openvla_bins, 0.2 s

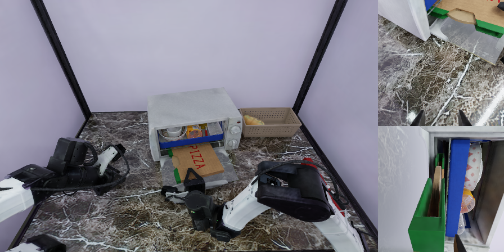R 7 174 729, -18 -58 80, -2 -81 -59, 26. L -229 166 661, 51 19 84, 72 45 -53, 34. Camera 684, -2 -75 -66

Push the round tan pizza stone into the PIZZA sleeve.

128 129 129 125 129 125 68 128 128 128 128 128 128 91
